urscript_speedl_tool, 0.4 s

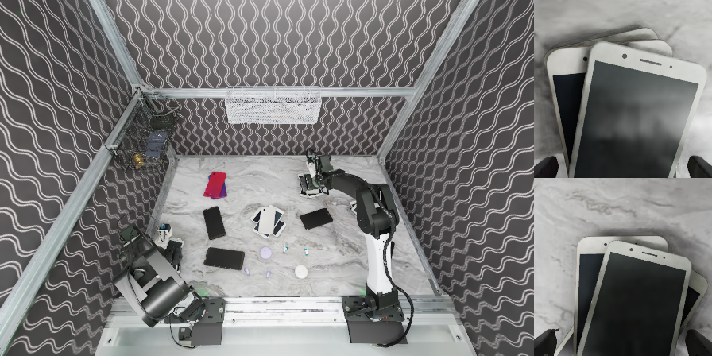R 215 862 653, -16 83 53, 96 0 29, 90. L -385 868 293, 1 97 26, 100 0 -1, 90. Camera 900, 0 78 62, 100 0 0

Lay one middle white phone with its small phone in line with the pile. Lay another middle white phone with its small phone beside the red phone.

speedl(in_tool([-0.001, 0.001, 0.000, 0.00, 0.00, 0.00]), a=5) # right
rq_move(0) # right
speedl(in_tool([0.000, 0.000, 0.001, 0.00, 0.00, 0.00]), a=5) # left
rq_move(0) # left
